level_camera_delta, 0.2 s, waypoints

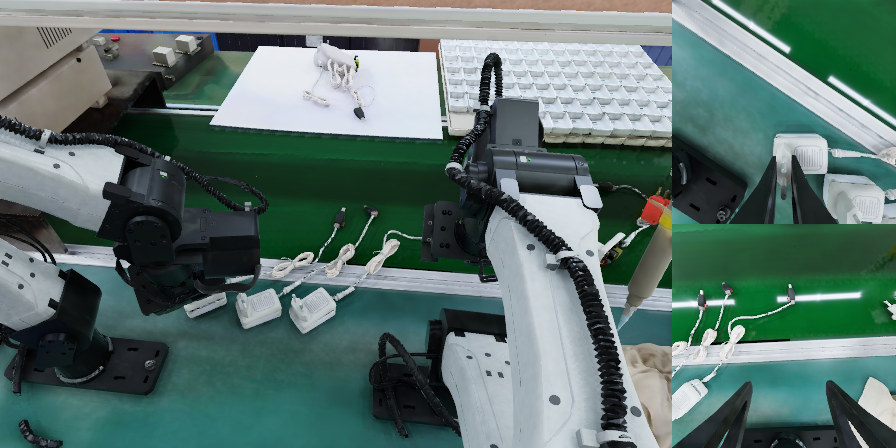R 161 436 368, 7 87 49, 99 0 -15, 74. L -219 506 352, -19 91 36, 89 0 46, 13. Camera 554, -1 73 69, 100 2 0

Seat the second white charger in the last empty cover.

R500500500500500500501 L500505500500500500487
